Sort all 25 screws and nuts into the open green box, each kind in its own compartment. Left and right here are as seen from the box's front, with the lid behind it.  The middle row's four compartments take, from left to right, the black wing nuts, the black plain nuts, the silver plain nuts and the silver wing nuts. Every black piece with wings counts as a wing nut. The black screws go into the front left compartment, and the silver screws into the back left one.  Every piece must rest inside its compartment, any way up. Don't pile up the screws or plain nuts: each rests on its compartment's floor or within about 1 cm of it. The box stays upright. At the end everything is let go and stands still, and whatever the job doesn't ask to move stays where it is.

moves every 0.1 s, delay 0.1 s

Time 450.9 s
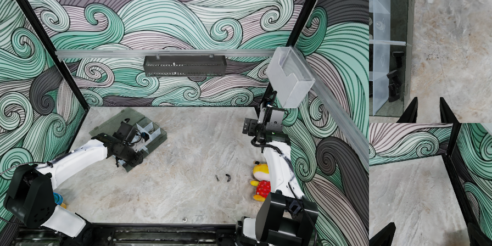C549 R580654382516563576598500479092 L448687356523594526580497439028

L528490497508488497500
L536489494509488497500
L529489497508491497500
L527490498508490497500
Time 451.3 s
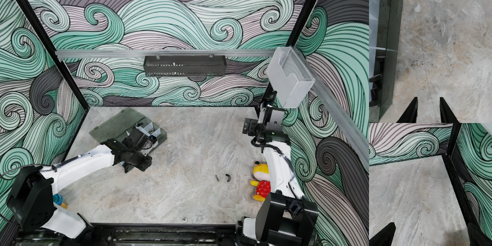C549 R580654382516563576598500479092 L456687353523592531582498443028

L528491499508488498500
L535492497508488498500
L530493498507491498500
L531490502508490497500
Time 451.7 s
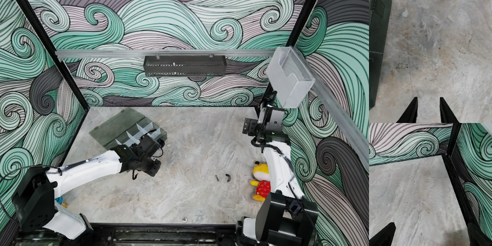C549 R580654382516563576598500479092 L468688347523591535585499447029

L534487503509489496500
L541486502510488496500
L533487501509491496500
L532488501509490496500
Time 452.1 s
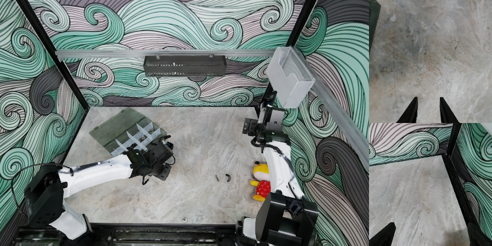C549 R580654382516563576598500479092 L477687345522589539587499451029

L532488501509488497500
L541488499510488497500
L532489498509491497500
L528491497508490498500
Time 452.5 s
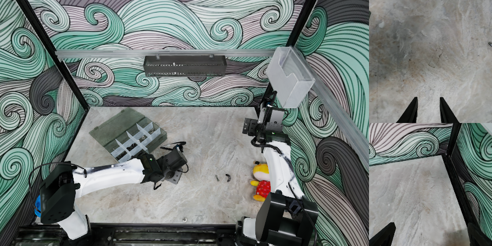C549 R580654382516563576598500479092 L488687342522587544590499456029

L528492498509489498500
L538493498510489498500
L528493497508491498500
L526496496508491499500
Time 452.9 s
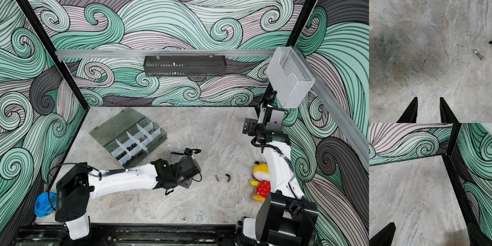C549 R580654382516563576598500479092 L501688338522584550592499461029

L526497497508490499500
L535499496509489499500
L525498496508491500500
L524500493508492500500
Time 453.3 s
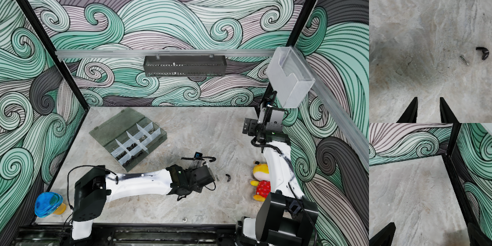C549 R580654382516563576598500479092 L510689336521582554594499465029

L523501495509491500500
L533503494510490499500
L523502496508492500500
L522504494508492501500
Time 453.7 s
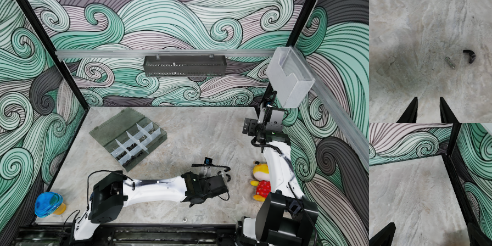C549 R580654382516563576598500479092 L521692333520579558595498470029

L522503496509491501500
L528504496510491500500
L519504496509492502500
L508508501507494503500
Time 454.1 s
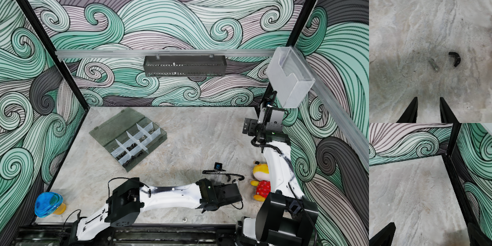C549 R580654382516563576598500479092 L531696331518576562597497475029

L501507510506494503500
L500507515506495503500
L501507515506496502500
L500505516506496502500
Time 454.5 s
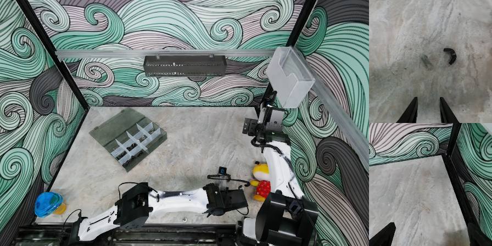C549 R580654382516563576598500479092 L535701330516576563597499476029

L499503515506496502500
L502500514506497501500
L501500513506497501500
L501501513506497501500
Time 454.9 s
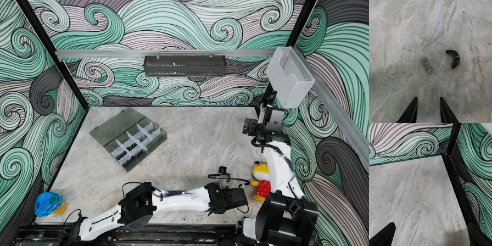C549 R580654382516563576598500479092 L535703332515576563597499478029

L501501513506497501500
L501499512506497501500
L500496510506498501500
L499494509506498501500
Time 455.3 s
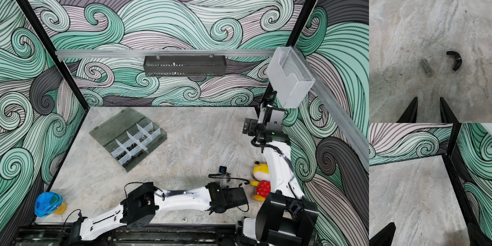C549 R580654382516563576598500479092 L536705333514576563598500478029

L498493508506498501500
L498493508506498501500
L498493508506498501500
L498493508506498501500
L498493508506498501500
L499494507505498501500
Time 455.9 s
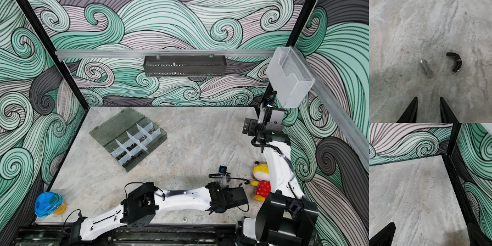C549 R580654382516563576598500479092 L536705334514575565598500479029

L499496505504499501500
L499498503
L497501501
L498502500
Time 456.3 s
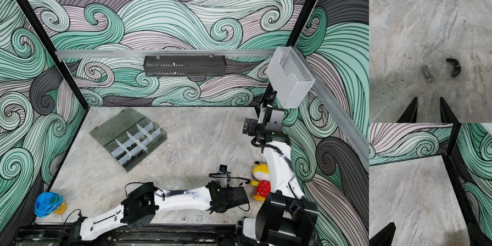C549 R580654382516563576598500479092 L536703335514573567598500480029

L498502500
L498503500
L498503500
L498503500
L498503500
L498503500
L498503500
L498502500
L498503500
L498502500
L499502499
L499502499
L500509507
L501514513499501500500
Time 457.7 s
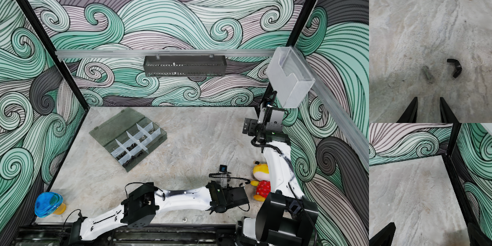C549 R580654382516563576598500479092 L536703335513572568598501480029

L502516518499502500500
L503512514
L504512510
L505513504498503499500
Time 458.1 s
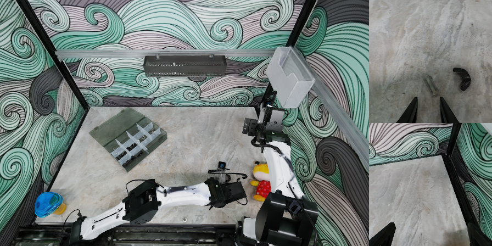C549 R580654382516563576598500479092 L535706341512572569598502480029

L505514503498503499500
L505513502498503499500
L504513504497503499500
L504514504497502499500
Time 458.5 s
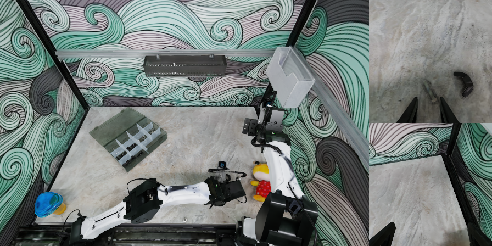C549 R580654382516563576598500479092 L536708343514571569598502479029

L503514503497502500500
L503513502497502500500
L504509499497502499500
L506504498497502498500
